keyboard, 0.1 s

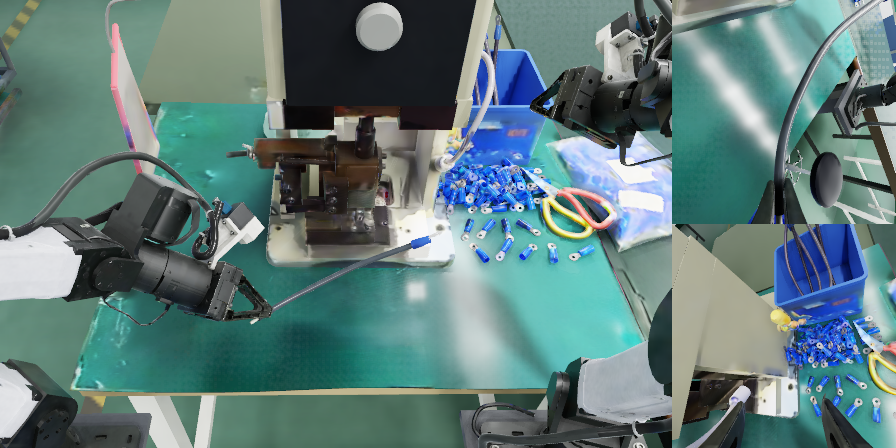R 292 446 600, -33 62 71, 89 46 1, 53. L -86 616 406, 78 62 5, 56 -66 -50, 5. Camera 708, 1 74 67, 100 -2 0

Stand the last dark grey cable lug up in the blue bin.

R> s11 j1 L> d14 r2 s2 k2 q1 l1 x5
